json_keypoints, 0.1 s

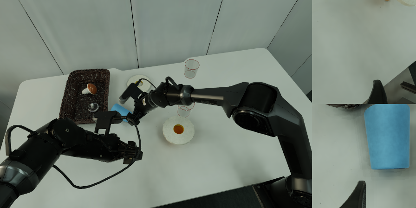R 402 93 85, 35 42 -84, 76 -65 0, 85. L 183 133 212, 4 -51 -86, -40 -79 45, 63. Camera 1 96 711, 55 -13 -83, -22 -98 0
{"right": {"points": [359.6, 42.8, 185.3, 362.5, 126.8, 84.9, 441.9, 58.5, 84.6]}, "left": {"points": [178.8, 194.4, 315.3, 166.5, 100.0, 231.3, 200.3, 166.1, 193.4]}}

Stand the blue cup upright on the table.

{"right": {"points": [362.4, 52.9, 185.1, 366.0, 137.6, 85.6, 445.8, 71.3, 86.2]}, "left": {"points": [173.3, 199.3, 319.0, 163.4, 103.5, 236.1, 193.7, 170.9, 196.8]}}
